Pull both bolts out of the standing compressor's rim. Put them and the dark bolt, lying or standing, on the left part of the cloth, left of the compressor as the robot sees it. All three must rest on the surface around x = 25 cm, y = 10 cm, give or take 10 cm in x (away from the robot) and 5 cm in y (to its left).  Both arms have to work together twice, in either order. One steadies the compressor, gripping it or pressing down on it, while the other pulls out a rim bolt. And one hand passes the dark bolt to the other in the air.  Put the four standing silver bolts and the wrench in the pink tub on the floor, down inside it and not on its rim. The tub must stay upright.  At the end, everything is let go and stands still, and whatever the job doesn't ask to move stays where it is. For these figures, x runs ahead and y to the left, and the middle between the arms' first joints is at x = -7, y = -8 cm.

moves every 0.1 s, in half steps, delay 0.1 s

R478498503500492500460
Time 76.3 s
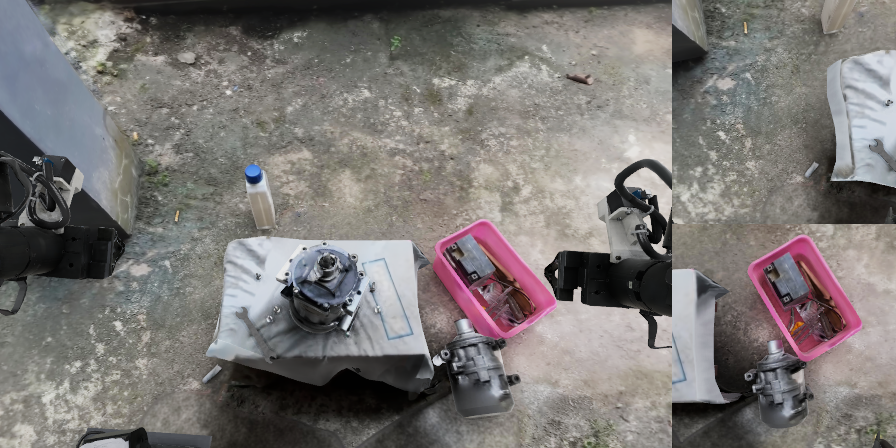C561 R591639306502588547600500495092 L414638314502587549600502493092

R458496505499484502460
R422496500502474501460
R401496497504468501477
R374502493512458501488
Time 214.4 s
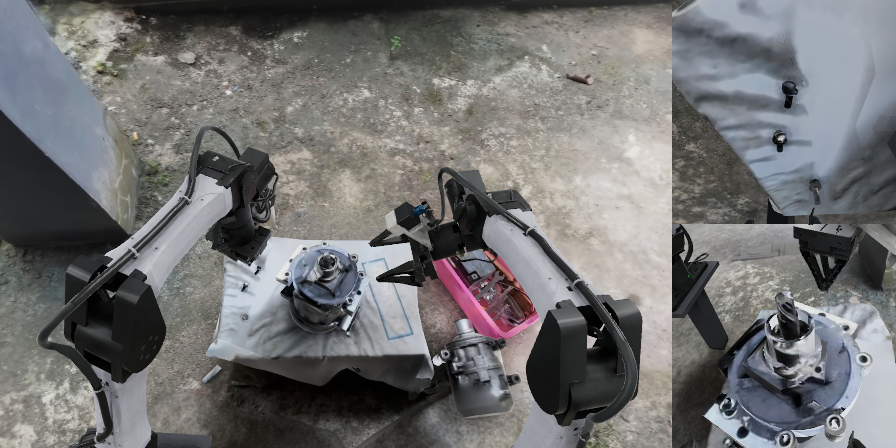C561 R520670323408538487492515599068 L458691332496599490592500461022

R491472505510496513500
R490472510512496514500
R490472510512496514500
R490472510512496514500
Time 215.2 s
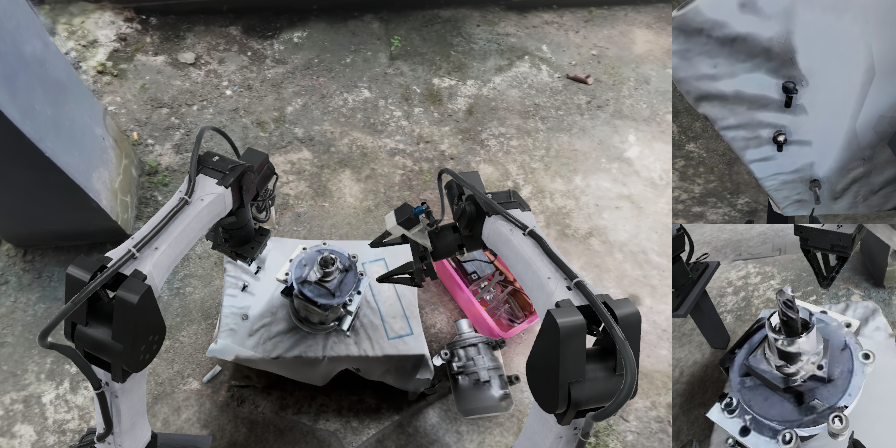C561 R520671323409538487493516598068 L458691332496599490592500461022

R489468507512496514500
R490468510515496514500
R490468510515496514500
R490468510515496514500
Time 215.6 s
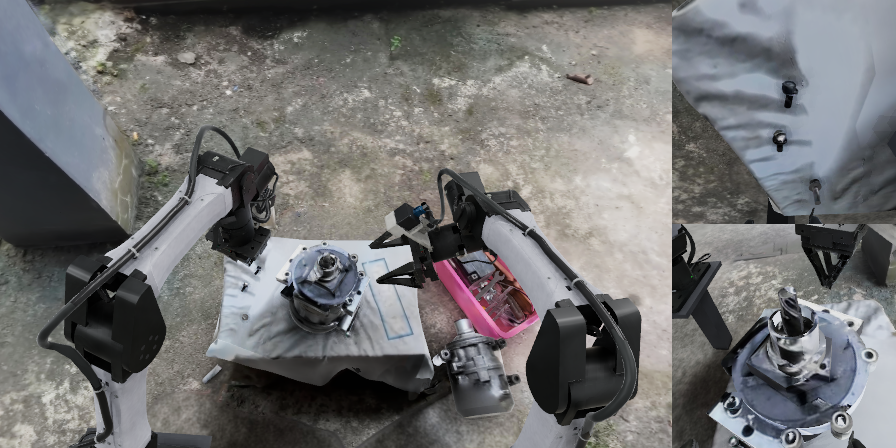C561 R520671322409538486493517598068 L458691332496599490592500461022

R490468510515496514500
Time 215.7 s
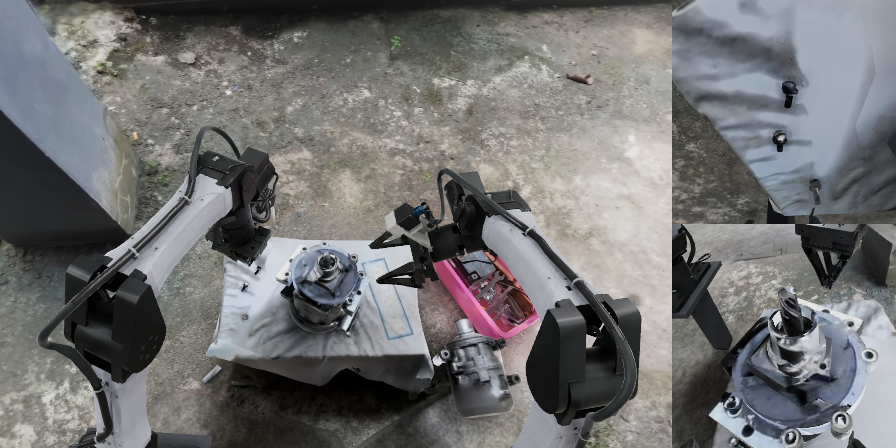C561 R520671322409538486493517598068 L458691332496599490592500461022

done
